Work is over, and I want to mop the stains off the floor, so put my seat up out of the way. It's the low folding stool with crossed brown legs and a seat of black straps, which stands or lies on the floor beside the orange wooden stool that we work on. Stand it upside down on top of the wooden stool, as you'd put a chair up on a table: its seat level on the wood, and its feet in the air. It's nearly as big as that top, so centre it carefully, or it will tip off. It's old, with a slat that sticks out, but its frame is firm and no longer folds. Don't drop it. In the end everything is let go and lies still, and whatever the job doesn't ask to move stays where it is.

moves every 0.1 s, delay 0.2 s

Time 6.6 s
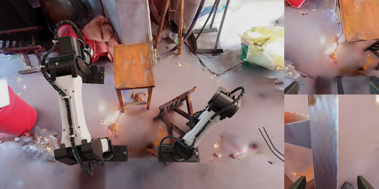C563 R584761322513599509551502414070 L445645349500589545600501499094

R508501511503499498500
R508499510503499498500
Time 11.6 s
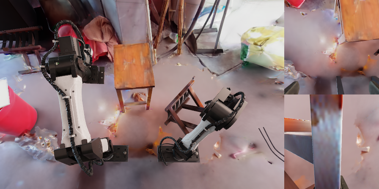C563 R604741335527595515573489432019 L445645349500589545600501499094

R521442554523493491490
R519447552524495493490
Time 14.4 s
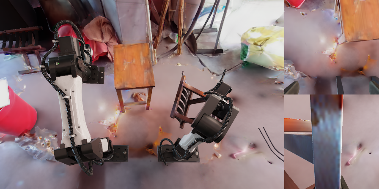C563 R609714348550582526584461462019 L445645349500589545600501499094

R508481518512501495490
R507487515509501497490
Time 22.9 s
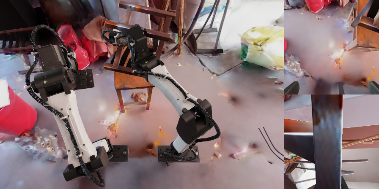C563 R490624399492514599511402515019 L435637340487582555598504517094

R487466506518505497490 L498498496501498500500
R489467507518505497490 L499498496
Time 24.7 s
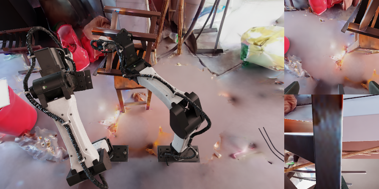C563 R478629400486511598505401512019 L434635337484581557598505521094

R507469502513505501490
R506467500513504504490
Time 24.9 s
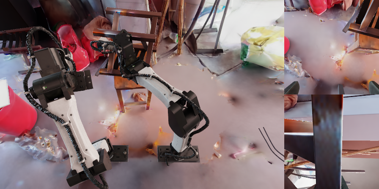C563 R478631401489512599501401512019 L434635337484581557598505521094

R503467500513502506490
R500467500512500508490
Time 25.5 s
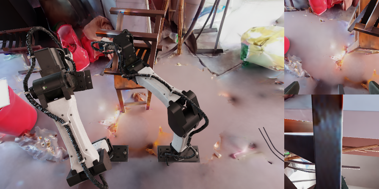C563 R480631401493511599496401511019 L434635337484581557598505521094

R498470499511498510490
R498470499511499510490
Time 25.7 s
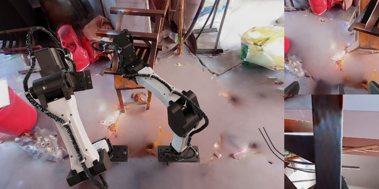C563 R480630401493511599496401510019 L434635337484581557598505521094

R498470499511499510490
R498470499511499510490
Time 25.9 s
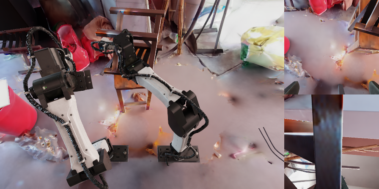C563 R480630401493511599496401510019 L434635337484581557598505521094

R499470500511499510490
R500470500511499510490
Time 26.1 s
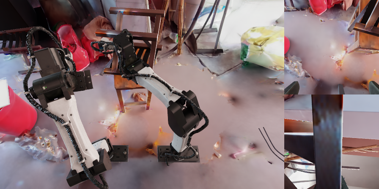C563 R480630401492511599496401510019 L434635337484581557598505521094

R500470500511500510490
R501470500511500510490
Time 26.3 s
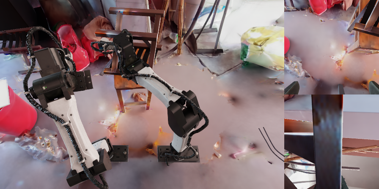C563 R479630401492511599496401510019 L434635337484581557598505521094

R501470500511501510490
R501470500511501510490
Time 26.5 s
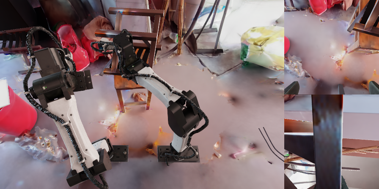C563 R479630401491511599496401510019 L434635337484581557598505521094

R501476498513500511490
R500482497515500513490
R500489496516500514490
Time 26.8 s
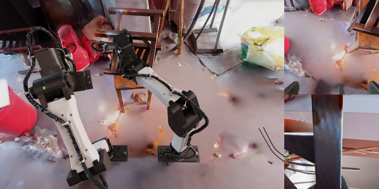C563 R479630401491511599496401510019 L434635337484581557598505521094

R500493494516499514490
R501494494515499513490
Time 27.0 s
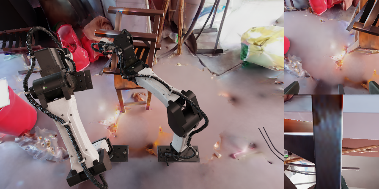C563 R479632401491507599498400507019 L434635337484581557598505521094

R501491494515499513490
R501488495515499513490
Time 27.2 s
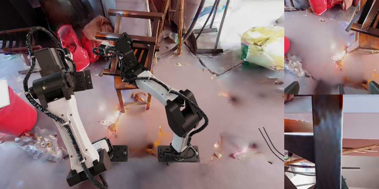C563 R479637400491507599499400507019 L434635337484581557598505521094

R501487496515499513490
R500488497514500512490
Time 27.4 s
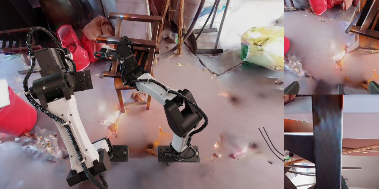C563 R479640400490506599499400506019 L434635337484581557598505521094

R499492498513500511490
R499497500510500508490
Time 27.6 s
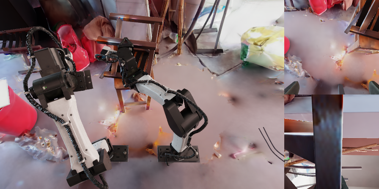C563 R479641399490504599501400504019 L434635337484581557598505521094

R498504501507500506490
R499510502504501503490
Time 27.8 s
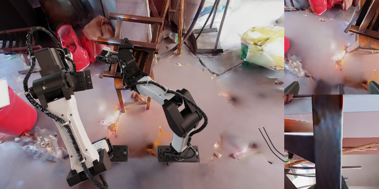C563 R479642399490502599503400502019 L434635337484581557598505521094

R498515503502501501490
R499518503500501500490
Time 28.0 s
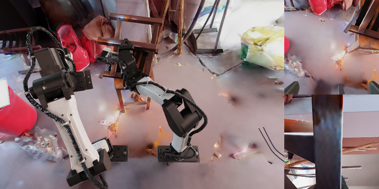C563 R479642399490502599502400502019 L434635337484581557598505521094

R499520503499501499490
R499518503
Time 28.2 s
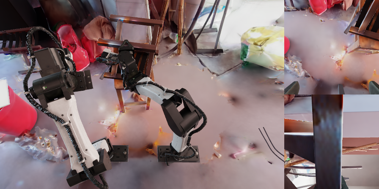C563 R479645399491503599501400503019 L434635337484581557598505521094

R500523503498501499490
R500527503497502498490
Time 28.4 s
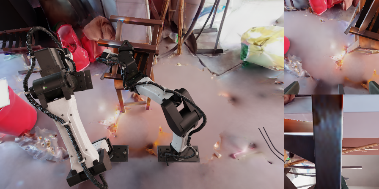C563 R479645399491503600500400504019 L434635337484581557598505521094

R500531503496502497490
R500531503496502497490
R500534503495502496490
R501537503494502495490
R501540503493502494490
R501543503492502494490
R501544503492502493490
R501544503492502493490
R501544503492502493490
R501544503492502493490
R501544503492502493490
R501542503492502493490
R501541503491502494490
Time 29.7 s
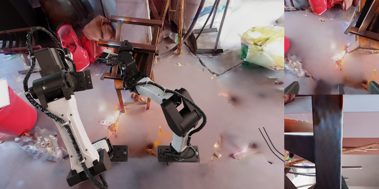C563 R479645399491503600500400503019 L434635337484581557598505521094

R501539503491501494490
R501539503491501494490
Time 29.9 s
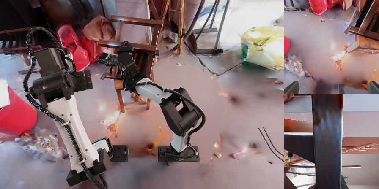C563 R479645399492502600500400502019 L434635337484581557598505521094

R501538502491501494490
R499537502490500494490
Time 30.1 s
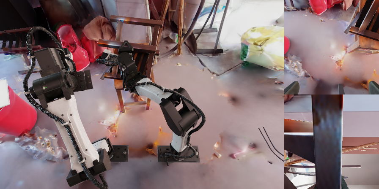C563 R479645399492501600500400501019 L434635337484581557598505521094

R499537501490500494490
R499537501490500494490
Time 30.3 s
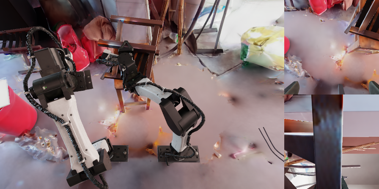C563 R479645399492501600500400501019 L434635337484581557598505521094

R499531501492500495540
R499525501493500496540
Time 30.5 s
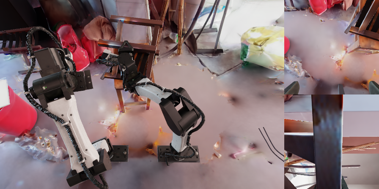C563 R479645399492501600500400501019 L434635337484581557598505521094

R499518500495500497540
R498504499497498499512
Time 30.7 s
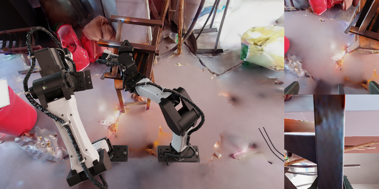C563 R480647399493501600500400501042 L434635337484581557598505521094

R498496498499498500506
R498492498500497500500
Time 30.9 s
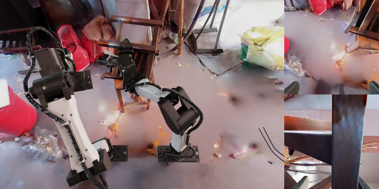C563 R480648399494501600500400501068 L434635337484581557598505521094

R498494491499497499500
R498497484498497498500
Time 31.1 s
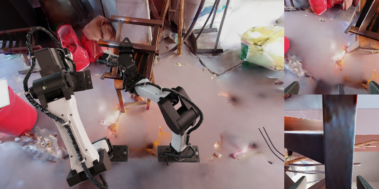C563 R480646399495499600501400500068 L434635337484581557598505521094

R500500473497497497500
R501498465497497497500
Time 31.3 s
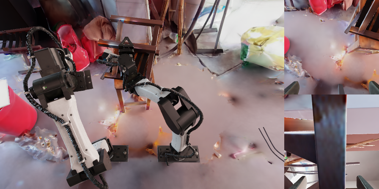C563 R481646399495499600502400499068 L434635337484581557598505521094

R500492470498497498500
R502489473
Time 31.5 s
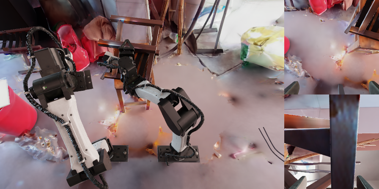C563 R481648396495500600501400500068 L434635337484581557598505521094

R503492477
R503498476497498498500
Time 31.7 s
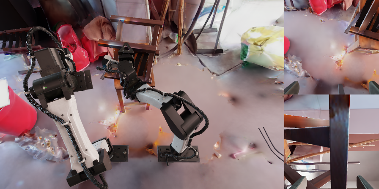C563 R480647392494499600501400499068 L434635337484581557598505521094

R501497478497497497500
R501497481498497498500
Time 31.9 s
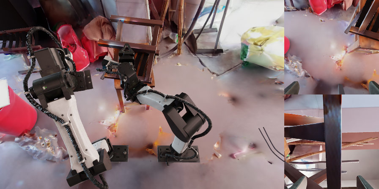C563 R481647388495499600502400499068 L434635337484581557598505521094

R501497483498497498500
R500498484498497497500
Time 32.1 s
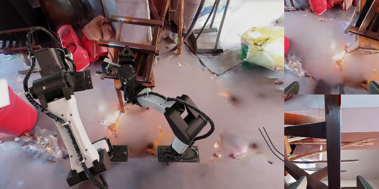C563 R481646386495499600502400499068 L434635337484581557598505521094

R499497485497497497500
R500497485497497497500
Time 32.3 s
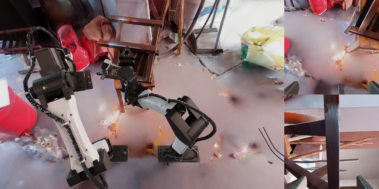C563 R482647384495499600502400499068 L434635337484581557598505521094

R500497486497497497500
R500500489497497497500
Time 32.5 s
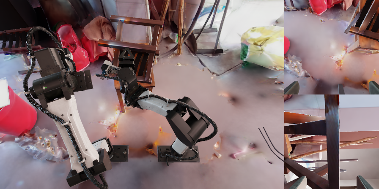C563 R481646383495498600503400498068 L434635337484581557598505521094

R499501492497497496500
R499501493497497496500
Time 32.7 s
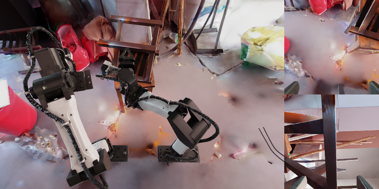C563 R482645381495498600503400498068 L434635337484581557598505521094

R498500494497496496500
R498500494497496497500
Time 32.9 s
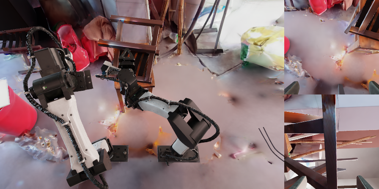C563 R482646381496498600503400498068 L434635337484581557598505521094

R497501494497496496500
R497506496496497496500
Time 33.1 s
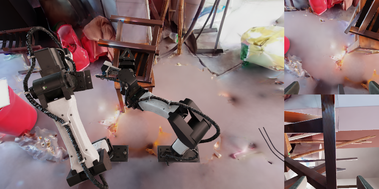C563 R482644381496497600504400497068 L434635337484581557598505521094

R496511498495497495500
R496513500495498495500
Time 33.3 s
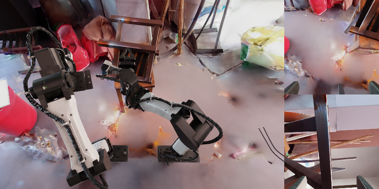C563 R483642380495497600504400497068 L434635337484581557598505521094

R497510501497498497500
R498505501
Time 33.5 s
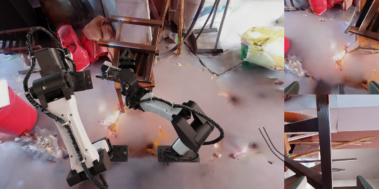C563 R482644380494500600501400500068 L434635337484581557598505521094

R499501501
hold
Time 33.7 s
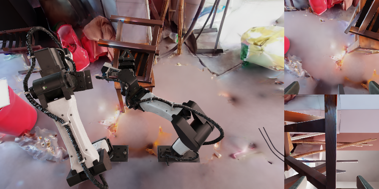C563 R482646380493501600499400501068 L434635337484581557598505521094

hold
hold
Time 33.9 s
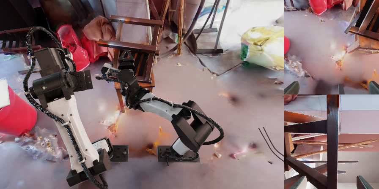C563 R481646380492501600499400501068 L434635337484581557598505521094

hold
hold
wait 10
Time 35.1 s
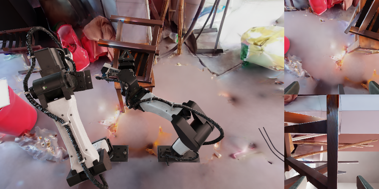C563 R481646380492501600500400501068 L434635337484581557598505521094

hold
hold
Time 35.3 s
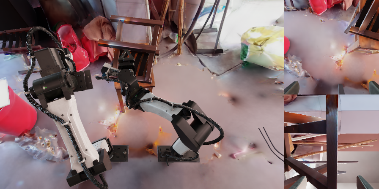C563 R481646380492501600500400501068 L434635337484581557598505521094

done
